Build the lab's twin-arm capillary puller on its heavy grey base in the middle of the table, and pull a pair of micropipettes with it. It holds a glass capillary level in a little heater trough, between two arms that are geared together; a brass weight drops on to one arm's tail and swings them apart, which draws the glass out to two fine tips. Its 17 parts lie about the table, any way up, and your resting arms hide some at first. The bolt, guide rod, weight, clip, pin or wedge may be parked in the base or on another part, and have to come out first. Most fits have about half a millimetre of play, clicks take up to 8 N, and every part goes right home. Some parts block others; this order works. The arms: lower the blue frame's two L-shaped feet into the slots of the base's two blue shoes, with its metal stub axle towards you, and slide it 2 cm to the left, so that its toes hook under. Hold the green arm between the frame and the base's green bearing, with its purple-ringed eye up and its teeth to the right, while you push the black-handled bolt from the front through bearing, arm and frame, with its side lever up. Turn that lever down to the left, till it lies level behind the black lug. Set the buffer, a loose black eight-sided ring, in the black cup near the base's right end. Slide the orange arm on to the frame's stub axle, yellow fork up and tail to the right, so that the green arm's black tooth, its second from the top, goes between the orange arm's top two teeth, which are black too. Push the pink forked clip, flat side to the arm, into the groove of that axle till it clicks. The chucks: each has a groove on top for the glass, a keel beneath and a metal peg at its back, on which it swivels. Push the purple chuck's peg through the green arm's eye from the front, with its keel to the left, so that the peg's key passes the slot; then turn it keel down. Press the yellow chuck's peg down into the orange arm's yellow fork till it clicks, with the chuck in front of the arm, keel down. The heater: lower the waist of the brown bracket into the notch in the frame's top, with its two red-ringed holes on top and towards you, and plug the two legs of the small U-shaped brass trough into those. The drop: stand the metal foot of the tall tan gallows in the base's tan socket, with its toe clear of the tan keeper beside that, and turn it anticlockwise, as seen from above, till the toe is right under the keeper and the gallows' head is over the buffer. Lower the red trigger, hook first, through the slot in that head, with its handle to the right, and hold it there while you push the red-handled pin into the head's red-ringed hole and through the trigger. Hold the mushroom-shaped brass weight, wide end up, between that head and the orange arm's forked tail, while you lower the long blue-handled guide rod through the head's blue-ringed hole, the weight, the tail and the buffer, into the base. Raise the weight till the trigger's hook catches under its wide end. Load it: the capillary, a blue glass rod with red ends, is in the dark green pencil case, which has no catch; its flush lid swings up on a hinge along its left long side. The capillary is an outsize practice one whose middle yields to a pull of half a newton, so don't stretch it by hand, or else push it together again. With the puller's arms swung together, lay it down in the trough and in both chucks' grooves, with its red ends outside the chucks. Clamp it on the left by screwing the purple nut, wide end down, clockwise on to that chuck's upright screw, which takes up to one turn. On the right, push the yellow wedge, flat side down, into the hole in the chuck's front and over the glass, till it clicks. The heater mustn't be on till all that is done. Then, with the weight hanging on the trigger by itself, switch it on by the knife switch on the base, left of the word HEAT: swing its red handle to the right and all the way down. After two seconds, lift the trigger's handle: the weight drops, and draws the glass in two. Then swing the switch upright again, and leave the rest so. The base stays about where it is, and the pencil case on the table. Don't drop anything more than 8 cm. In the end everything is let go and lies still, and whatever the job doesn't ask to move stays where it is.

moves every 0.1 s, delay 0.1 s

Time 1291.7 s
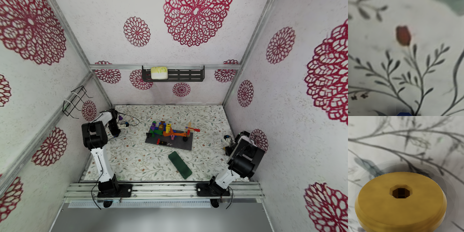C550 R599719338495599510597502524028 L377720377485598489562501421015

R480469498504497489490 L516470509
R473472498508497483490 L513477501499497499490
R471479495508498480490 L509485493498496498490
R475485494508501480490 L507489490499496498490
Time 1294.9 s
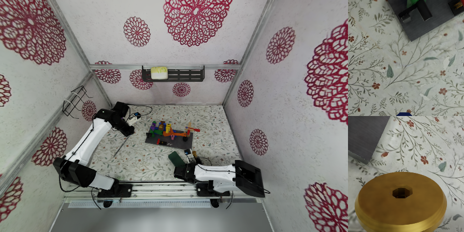C550 R536702323529558576583446510028 L431666352515595526576505435015

R474461525533499512490 L544480500505495485490
R477462523530499511490 L537481503506496486490
R478463524530499511490 L538482505505495485490
R480463526530499512490 L542481507505495484490
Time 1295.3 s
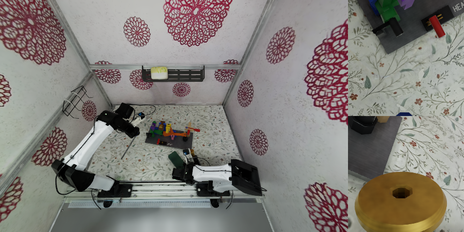C550 R531700326524551583588452504028 L442663348523593527578499437015

R480464527531499513490 L549481507505495482490
R485465523528500510490 L542482508505497484490
R485463525528501512490 L542483511504496483490
R485461527529502514490 L545485512504496482490
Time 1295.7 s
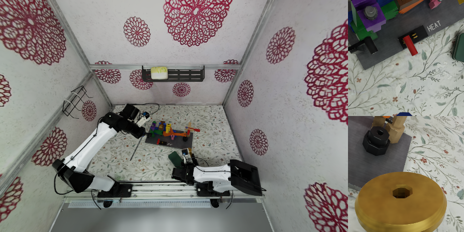C550 R525700329515544589592460504028 L454660347534590529578490439015

R485462529530503516490 L553486512503497481490
R488461525528504514490 L545489511503498484490
R486459527527505516490 L546494514501498484490
R487459529527506518490 L548498516499499484490
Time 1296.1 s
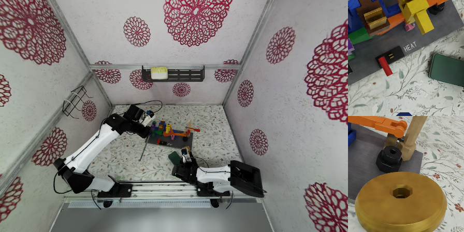C550 R521701334506536593595468506028 L465657346545584531577481439015

R489461531526508520490 L555502517498499482490
R492462526524509518490 L547502515498500485490
R491460527522508522490 L548501515498500484490
R492460528522508525490 L549501517498501483490
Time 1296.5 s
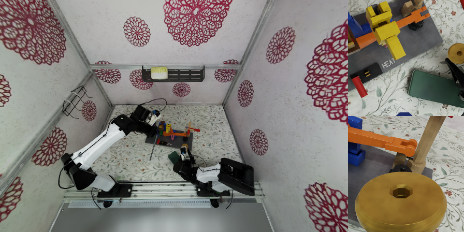C550 R518701339502526597596473506028 L477659347554580528574471440015

R494464529520508526490 L552503517498501483490
R494465530518506525490 L550505517498501484490
R494463529517506524490 L546504515498502485490
R497462524515506522490 L536501514499501488490
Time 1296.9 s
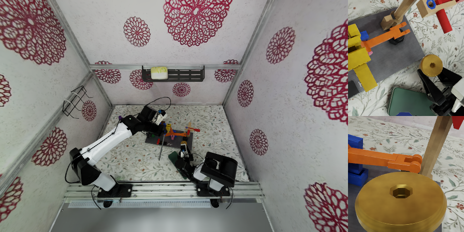C550 R517701346500520598598482503028 L488662350562575525570461441015

R498463523514506519490 L526498512500501490490
R499464524513506517490 L518497510501501493490
R500467525512507515490 L515496509501501494490
R500468520511507514490 L513497509501501494490
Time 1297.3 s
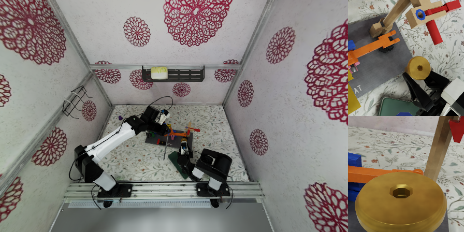C550 R516700350499518598599487503028 L491662351565572524569458441015

R499467518511506513490 L513497508501501495490
R500468518511506513490 L513498509501501495490
R502468520511507513490 L513498508501501495490
R502468521511507513490 L512498509501500495490
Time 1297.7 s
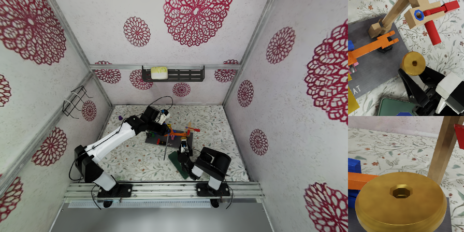C550 R516700353498518598599488504028 L491662351565572524569457441015

R502468520511507512490 L512498509501500495490
R501468517511507512490 L512498509501501495490
R501469514511507512490 L512498509502501496490
R501469513511507512490 L512498508502501496490
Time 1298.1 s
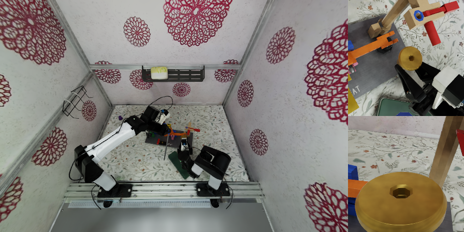C550 R516700355498518598599489504028 L492662351565572524569457441015

R503470512511507512490 L512498508502501496490
R503470512511508512490 L512498509502501496490
R503470512511508512490 L512498509502501496490
R503469512511508512490 L512498509502501496490
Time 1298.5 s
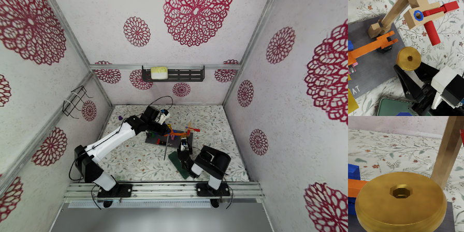C550 R516700355498518598599489505028 L492662351565572523569457441015

R503469512511508512490 L512498509502501496490
R503469512511508512490 L512498509502501496490
R503468512511508512490 L511498508502501496490
R503469512511508512490 L508495505502500496490
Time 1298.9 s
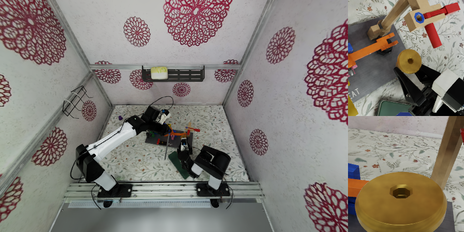C550 R515699356498518598599489504028 L493663352566571523568456441015

R504471510511508511490 L505493503501500497490
R506474508510507510490 L503494502
R506474507510507510490 L502495501
R506475507509507509490 L502495501
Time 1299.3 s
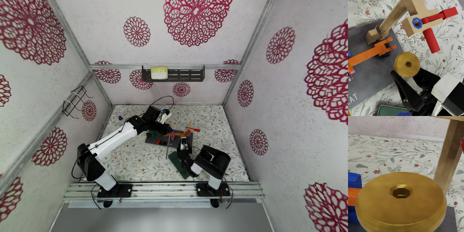C550 R515698356498516599600491504028 L494663353567570524567456441015

R506476507509507509490 L502495501
R506476507509507509490 L502495501
R506477507509507509490 L501497501
R506476507509507509490
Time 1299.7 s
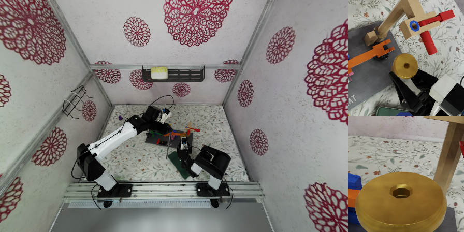C550 R515698356498516599600491504028 L494661353568570524567455441015

R506477507509507509490
R506477507509507509490
R506477507509507509490
R506477507509507509490
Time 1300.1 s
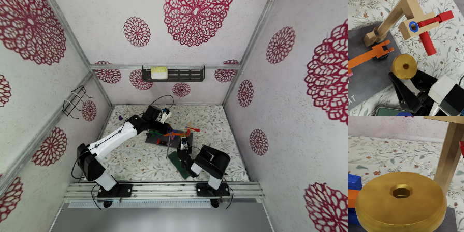C550 R515698356498516599600491504028 L495661353568570524567455441015

R506476507509507509490
R506477507508507509490
R506477507508507509490
R506476507509507509490
R506476507509507508490
R506476507509507509490
R506476507509507509490
R506476507509507509490
R506476507509507509490
R506476507509507509490
R506476507509507509490
R506476507509507509490
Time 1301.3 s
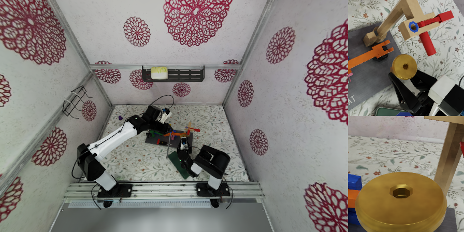C550 R515698357498516599600491503028 L495661353568569524567455441015

R505478506508507509490
R504482504506505507490
R502487502504503505490
R502491501503502504490
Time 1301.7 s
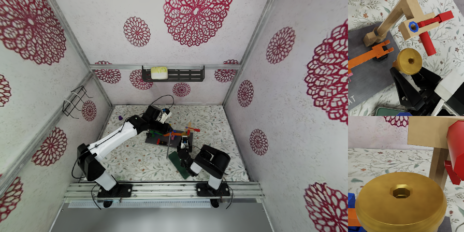C550 R516694358502511599600495498028 L495661353568569524567455441015

R501491501503501504490
R500491501503501504490
R500491501503500504490
R500491501503500504490
R499491501503500504490
R499491500503500504490
R499491500503500504490
R499491500503500504490
R499491500503500504490
R499491500503500504490
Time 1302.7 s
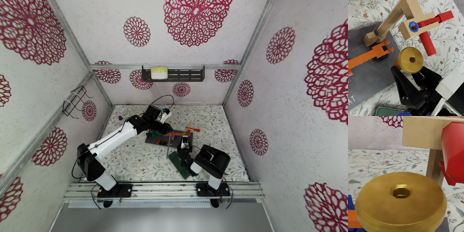C550 R516694358503511599600495497028 L495661353568569524567455441015

R499492500503500504490
R499494500502500503490
R499496500
R499497500
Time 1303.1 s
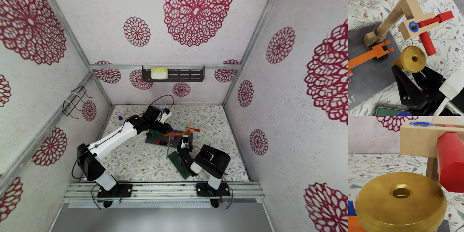C550 R516692358504509600600498497028 L495661353568569524567455441015

R499497500
R499498500
R499498500
R499497500
R499498500
R499498500
R499498500
R499498500
R500498504
R500498508
R501498511
R499499513501499501490
R497502513
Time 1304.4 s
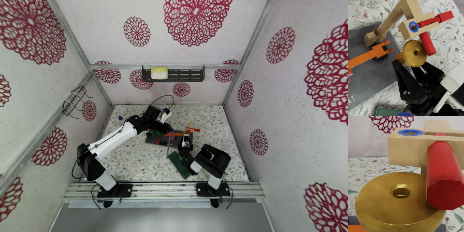C550 R518691361506507600600500494028 L495661353568569524567455441015

R496504513501497499490
R496505513500496498490
R496504513500496499490
R496503513500496499490
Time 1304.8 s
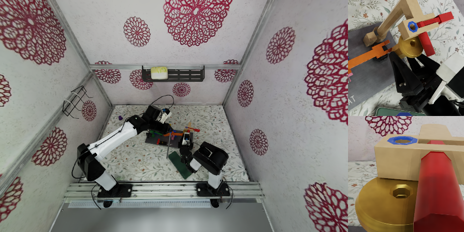C550 R519691365507506600600500493028 L495661353568569524567455441015

R496503513500496499490
R496505513500496499490
R496505513500496499490
R494505508500496499490
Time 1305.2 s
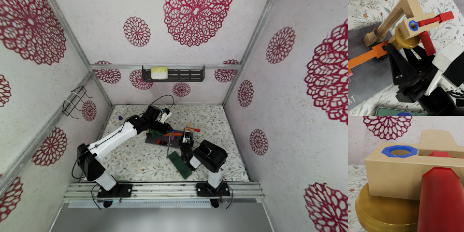C550 R520691368507506600600501493028 L495661353568569524567455441015

R493504502500496499490
R492504497500496499490
R492504495499496499490
R494505494499496499490
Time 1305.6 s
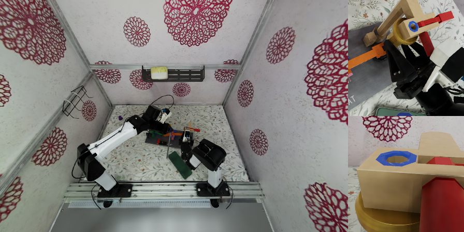C550 R520691369507505600600501493028 L495661353568569524567455441015

R494505493499496499490
R495505493499497499490
R497505493499497498490
R499505495
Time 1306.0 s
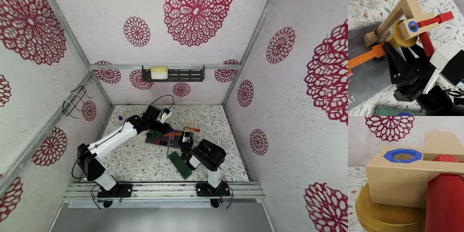C550 R519691369506505600600501494028 L495661353568569524567455441015

R502505497
R502505499
R501505499
R500505500
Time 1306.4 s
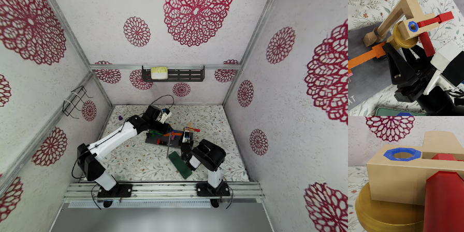C550 R519691368506504600600501494028 L495661353568569524567455441015

R501505500
R501505501
R501505501499498499490
R499505500499497499490
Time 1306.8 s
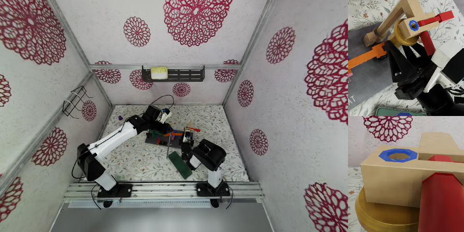C550 R520691369506504600600501494028 L495661353568569524567455441015

R498505499499497499490
R498505499499497499490
R498505499499497499490
R498505499499497499490
R498505499499497499490
R499505499499497499490
R499505499499497499490
R499505499
R499505499
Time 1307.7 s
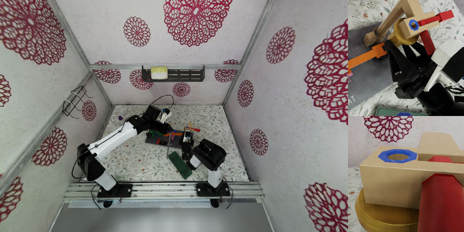C550 R520691369506504600600501494028 L495661353568569524567455441015

R499505498
R499505499
R499505499
R499505499
R499505499
R499505498
R499505499
R499505499
R499505499
R499505499
R499505498
R500505498
R500505499
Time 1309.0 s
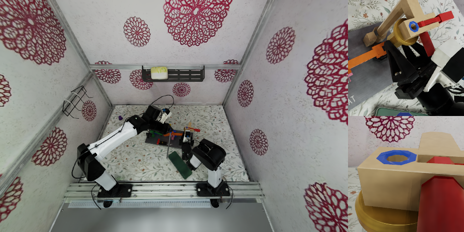C550 R520691369505504600600501495028 L495661353568569524567455441015

R500504499
R500505499
R500505499
R500506499
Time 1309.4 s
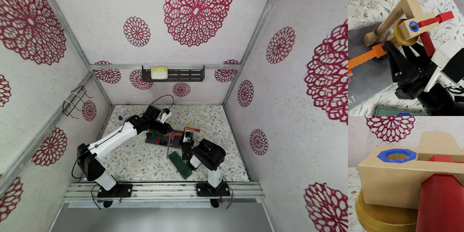C550 R520691369505504600600501495028 L495661353568569524567455441015

R500506499
R500505499
R500504499
R500504499
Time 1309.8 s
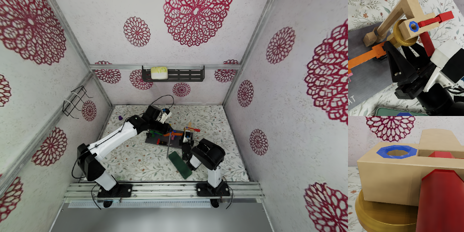C550 R520691369505504600600501495028 L495661353568569524567455441015

R500504499
R500504499
R500504499
R500504499
R500504499
R500504499
R500504499
R500504499
R500504499
R500503499
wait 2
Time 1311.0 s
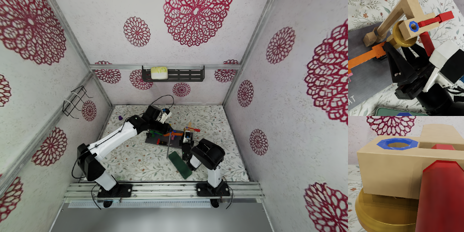C550 R520692369504505600600500496028 L495661353568569524567455441015

hold
L497490490502501499490
L495480480503501499490
L489461472507504496490
L482444468511507494490
L481437481516509492490
L484439494518512491490
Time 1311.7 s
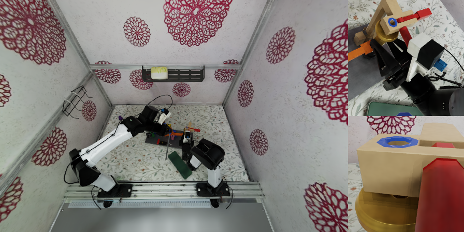C550 R520692369504505600600500496028 L493651346571566524562456435015

L493449509520514490490
L500459516520515491490
L510465519521517490490
L520466523522518489490
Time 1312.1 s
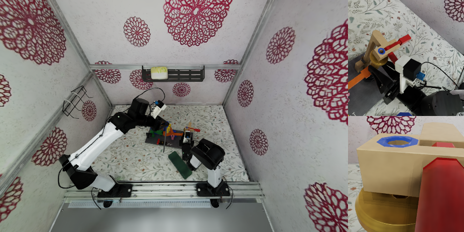C550 R520692369504505600600500496028 L491634349581552527549465420015

L527469526523518489490
L530469527524517488490
L523474519519513490490
L524474518519513490490
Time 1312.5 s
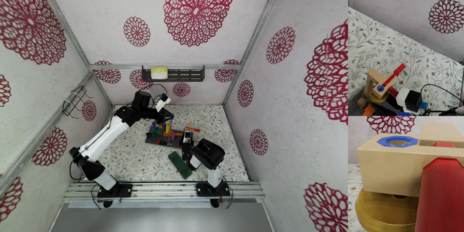C550 R520692369504505600600500496028 L499629358589541522534476409015

L528472518519513490490
L527474518518512490490
L528479517517511491490
L527482513516510492490
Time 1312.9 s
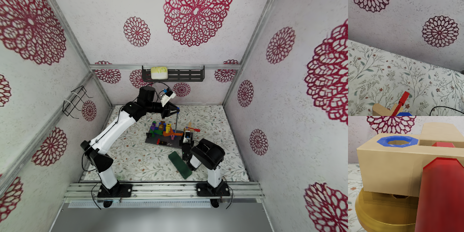C550 R520692369504505600600500496028 L507624363593532518524485404015

L527481512515510492490
L519484508512508493490
L517488503510506494490
L516491500508505496490
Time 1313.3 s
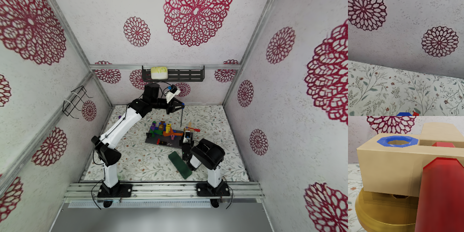C550 R520692369504505600600500496028 L514621368596525514516494401015

L517491500508504496490
L514492501507504496490
L510496500505502497490
L510497499505502498490
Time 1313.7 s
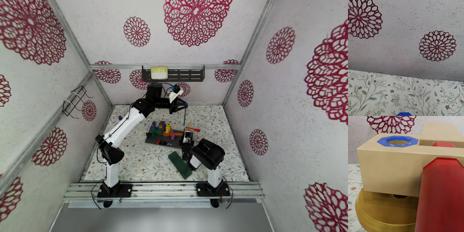C550 R520692369504505600600500496028 L518620368597523512513497401015

L510497498504501498490
L511498499504501498490
L511499500504500498490
L508499503503499498490
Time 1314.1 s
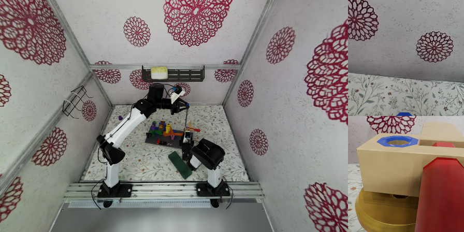C550 R520692369504505600600500496028 L520620366597522510511498401015

L505498505503498498490
L503498506503498498490
L503499506503498499490
L502499506503498499490
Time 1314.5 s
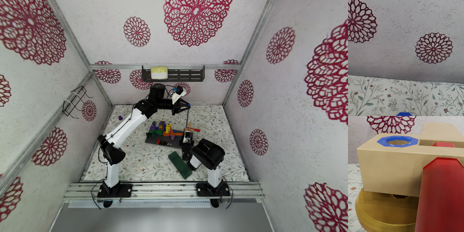C550 R520692369504505600600500496028 L521619366597522510511499401015

L502500506
L502499505
L502499505
L502499505
L502499505
L502499505
L502499505
L502499505
L502499505
L502499504
